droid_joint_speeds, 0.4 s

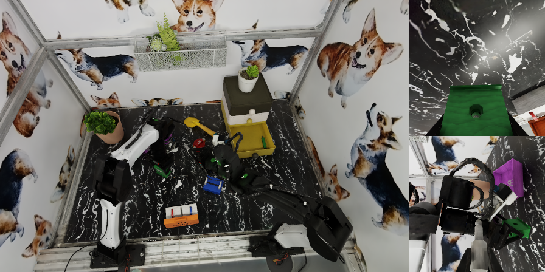R joints 42 75 47 11 -4 83, 303 0 237, 64 71 -30, -12 -29 -95, 17. L joints -26 123 106 -86 4 11, 319 142 87, -24 4 -97, -57 -81 11, 58. Camera -110 -26 954, 56 -3 -83, -6 -100 -1

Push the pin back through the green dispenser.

[0.29, 0.42, 0.15, 0.03, -0.38, -0.18, 0.97, 0.35, -0.30, -0.35, 0.07, 0.41, -0.78, 0.52]
